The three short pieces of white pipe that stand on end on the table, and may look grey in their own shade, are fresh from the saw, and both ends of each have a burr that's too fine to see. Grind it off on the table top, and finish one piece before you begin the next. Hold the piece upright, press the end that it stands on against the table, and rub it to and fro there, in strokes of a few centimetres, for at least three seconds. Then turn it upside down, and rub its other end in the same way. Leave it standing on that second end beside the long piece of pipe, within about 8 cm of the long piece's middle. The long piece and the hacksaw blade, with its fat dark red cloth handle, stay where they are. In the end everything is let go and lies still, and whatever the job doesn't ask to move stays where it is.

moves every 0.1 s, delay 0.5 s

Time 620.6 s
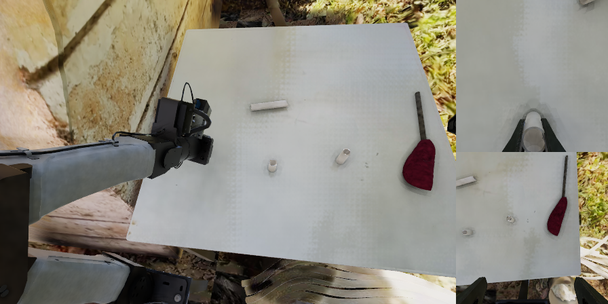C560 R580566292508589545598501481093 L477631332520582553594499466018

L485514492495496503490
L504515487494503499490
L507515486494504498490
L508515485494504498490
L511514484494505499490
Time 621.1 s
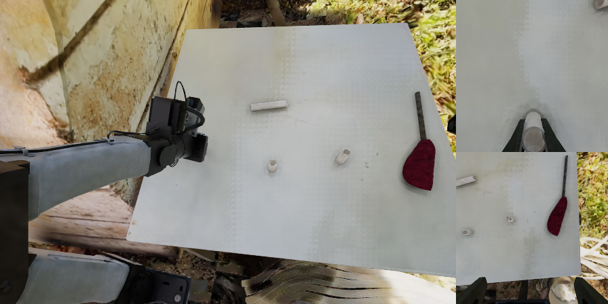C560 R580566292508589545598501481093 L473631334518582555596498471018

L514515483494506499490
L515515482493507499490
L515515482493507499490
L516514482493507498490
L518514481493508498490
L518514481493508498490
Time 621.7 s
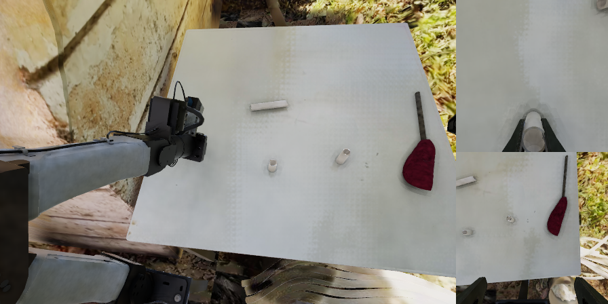C560 R580566292508589545598501481093 L474631333518582555595499470018

L499514488495501502504
L480514494496494506500
L476514496496493507490
L475514496496493506490
L473514497496492506490
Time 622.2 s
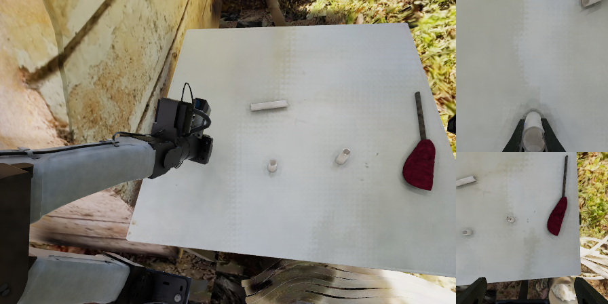C560 R580566292508589545598501481093 L477631332520582554594499466018

L469514498496491506490
L466514499496490506490
L465514498496489507490
L467515498496490507490
L466514497496490507490
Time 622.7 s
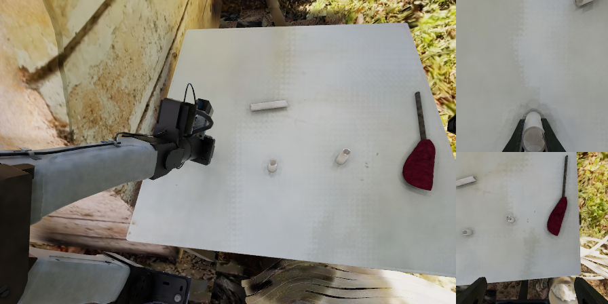C560 R580566292508589545598501481093 L478631332521582554594499465018

L465514497496489507490
L484515492495496503490
L504515487494503499490
L508514486493504498490
L508514485493504499490
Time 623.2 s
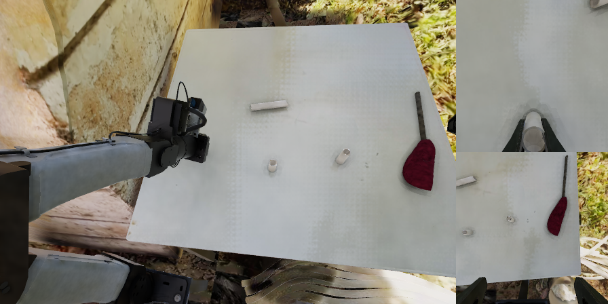C560 R580566292508589545598501481093 L474631333519582555595498470018

L511514484494505499490
L514514484494507499490
L517515482493508498490
L517515482493508498504
L517514481493508498500
L518514481493508499490
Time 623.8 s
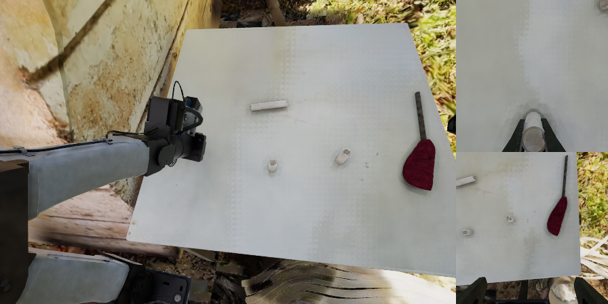C560 R580566292508589545598501481093 L472631334517582555596499472018

L516514481493507499490
L498514488495501503504
L479514495496494506500
L476514496497493507490
L475514496496493506490
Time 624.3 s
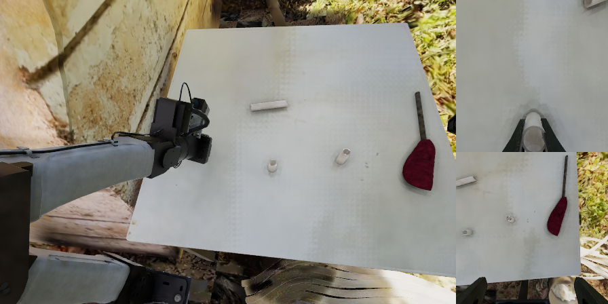C560 R580566292508589545598501481093 L477631332520582554594499467018

L472514497496492506504
R494504505502500507500 L469514498496491506500
R489508511504501515500 L466514499496489507490
R480515520505501521492 L467514498496490507490
R474520526506501524492 L467514498496490507504
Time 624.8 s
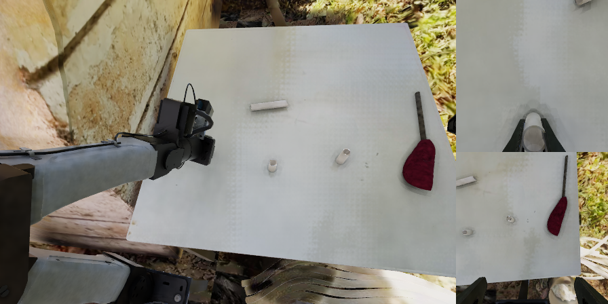C560 R580566292508589545598501481093 L478631332521582554594499465018

R469523528505501526492 L466514498496489506500
R466523528505501527495 L466514498496489506490
R466520526504500526494 L471499497495491500490
R468519523504500525500 L477484495493492494504
R472515519503500522500 L483473497494494491500
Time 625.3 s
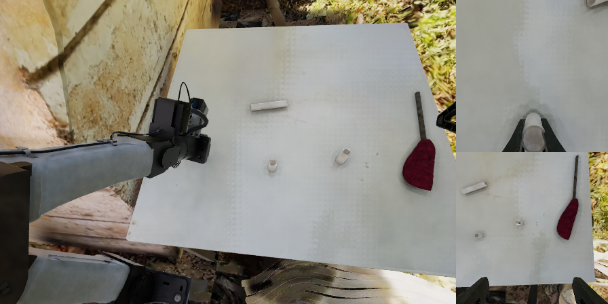C560 R577569296498587549597513481087 L475631333519582554595499469018

R470517520503500523495 L497464505498496483490
R467518524504500524495 L509454514501497477490
R464522525503500527494 L520447520503497472504
R463523524502500528500 L527444522504498470500
R463523523501500529494 L532447520503498469490
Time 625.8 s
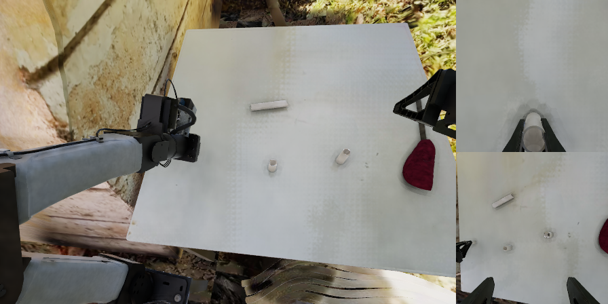C560 R567577307476579556589541481077 L467631331516586548597495476018

R463522522500500530495 L533451518501497469490
R463522520499499530493 L535455518500497469504
R463523519499499530495 L536458518499497469500
R462524518498499530494 L538463518498498469490
R462525517496499530500 L540467515496499469490
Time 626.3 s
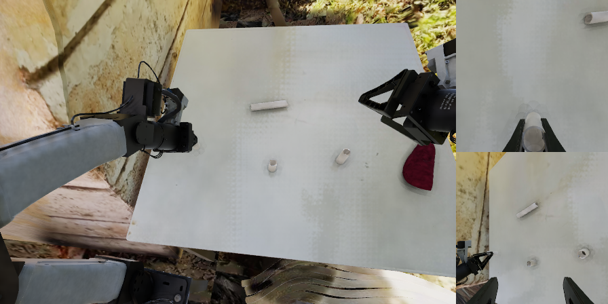C560 R556585321455561565573567487067 L473620332539582542592465482018

R462527516494499530494 L543469512495500469504
R463527515494499529495 L542471511494500469500
R466526512493499529493 L542476508493500469490
R469525510492499529500 L540483505490500470490
R475521506492499528494 L538493499486500472504
